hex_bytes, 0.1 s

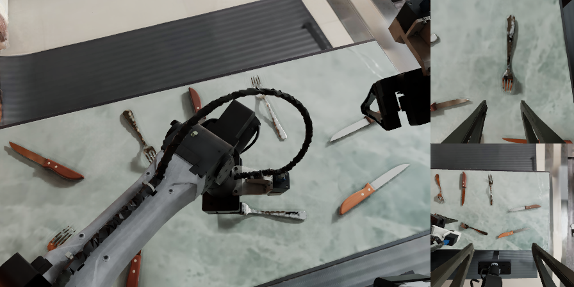R 264 395 270, -13 89 43, 95 -1 31, 93. L 32 615 197, 25 97 4, -4 5 -100, 55. Camera 701, 0 89 45, 100 0 0

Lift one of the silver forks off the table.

8008008008008008000008078038148008008006B1
